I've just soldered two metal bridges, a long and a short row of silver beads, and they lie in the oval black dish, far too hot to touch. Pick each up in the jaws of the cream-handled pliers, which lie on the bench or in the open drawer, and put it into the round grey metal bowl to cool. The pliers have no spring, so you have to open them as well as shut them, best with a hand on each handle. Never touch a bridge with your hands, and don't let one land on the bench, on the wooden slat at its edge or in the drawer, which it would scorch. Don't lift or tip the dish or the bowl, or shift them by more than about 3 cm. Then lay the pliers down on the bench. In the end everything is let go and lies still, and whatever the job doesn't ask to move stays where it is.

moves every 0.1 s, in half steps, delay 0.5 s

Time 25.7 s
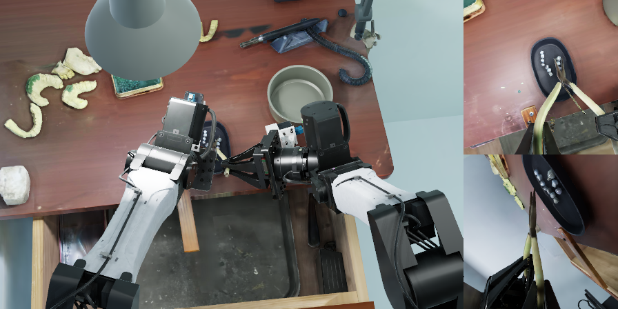C568 R496762352408536514522579442008 L483763354509591540598501478010

hold
hold
hold
hold
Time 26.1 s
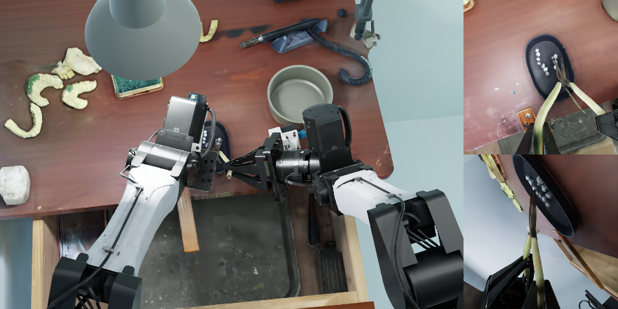C568 R497763352408536514521577440008 L483764354510592538597499477010

hold
R498502500 L496502498
L496504498
R498506500 L496508498
R496508500 L494510498
R496514500 L494516498
R496520500 L494522496
R496522500 L494524496
R496524500 L494526496
R498518500 L496520498
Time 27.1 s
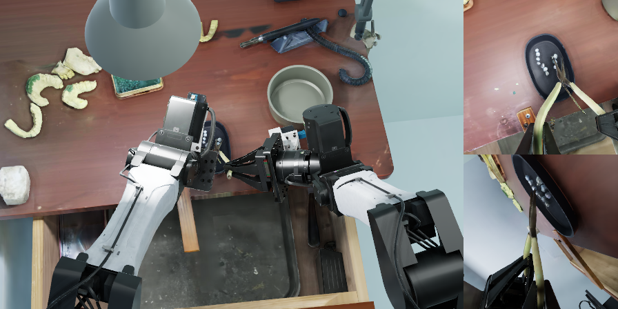C568 R497764351408536514521577440008 L483764354510592538597499476010

R498512500 L496514498
R498508502 L496510498
R498506502 L496508498
R498506502 L496508498
